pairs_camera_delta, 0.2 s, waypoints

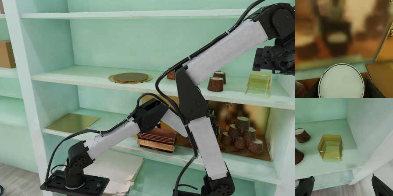R 392 -86 616, 44 18 88, 87 17 -47, 90. L 326 159 1101, 45 -6 89, 88 17 -44, 63. Camera 553, 0 -94 -34

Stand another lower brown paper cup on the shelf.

R: position x=+0 y=+0 z=+0 rotation rx=+0.0 ry=+0.0 rz=+0.0 grip=+1 | L: grip=-5
